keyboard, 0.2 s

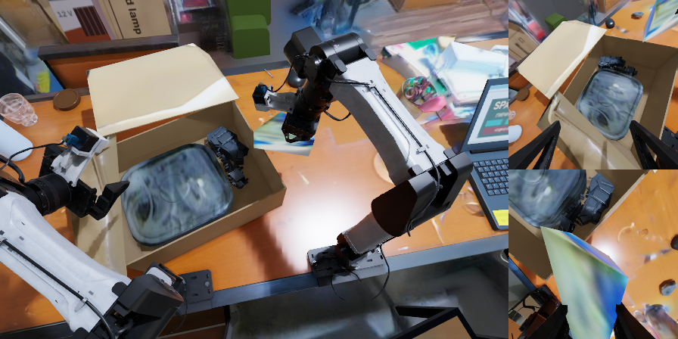R 92 558 367, -19 98 7, 33 0 94, 49. L -293 493 229, 30 69 66, 81 19 -56, 94. Camera 783, 0 90 43, 100 0 0

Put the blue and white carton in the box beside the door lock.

R> a23 s17 q5 x42
